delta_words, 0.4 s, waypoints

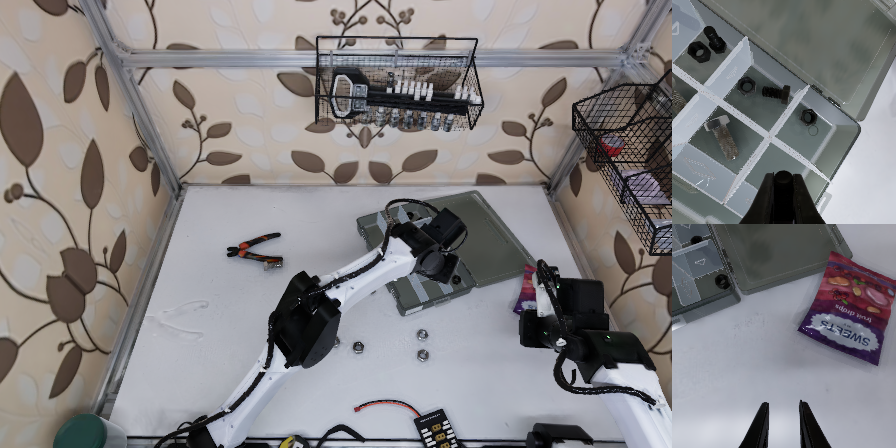R 385 755 353, 4 82 57, 100 0 -7, 20. L 228 790 505, 38 86 33, 82 -15 -55, 13. Camera 881, -1 78 63, 100 1 0

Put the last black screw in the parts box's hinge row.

R right 0 close 1 L right 43 up 15 away 1 tipaway 5 cw 6 tipright 5 close 13
